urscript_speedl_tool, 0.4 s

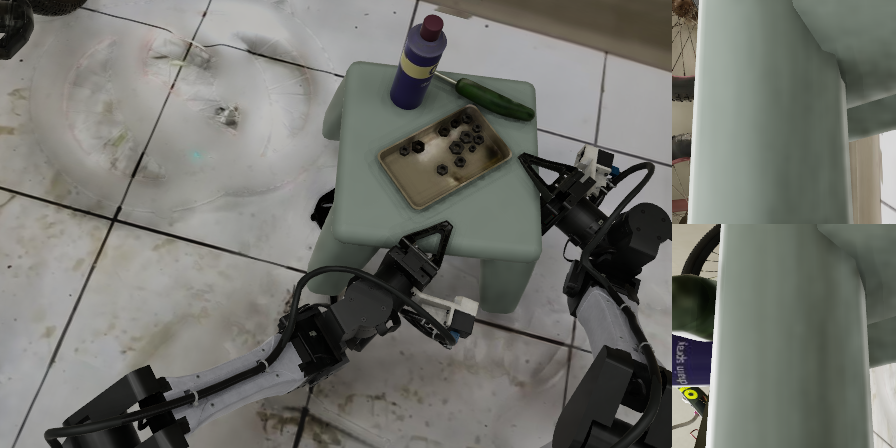R 333 823 431, -70 0 72, -1 100 -1, 46. L 205 821 321, 69 3 72, -3 100 -2, 46. Camera 1071, 7 92 38, 100 -8 0

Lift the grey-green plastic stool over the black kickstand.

speedl(in_tool([0.090, 0.001, -0.074, -0.03, 0.02, 0.00]), a=5) # right
rq_move(254) # right
speedl(in_tool([0.070, -0.002, 0.090, -0.02, 0.03, -0.02]), a=5) # left
rq_move(253) # left
